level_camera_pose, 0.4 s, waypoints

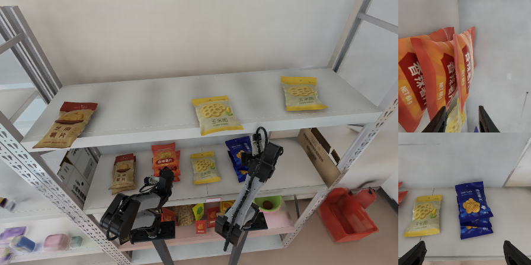R 227 745 631, -7 53 85, 100 -1 9, 93. L -216 953 691, -15 35 93, 1 -94 35, 41. Camera 1068, -2 69 73, 100 3 0
R557686408493553585600499509093 L446738423485535593501406535041

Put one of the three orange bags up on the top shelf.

L445737423481532593499406533040
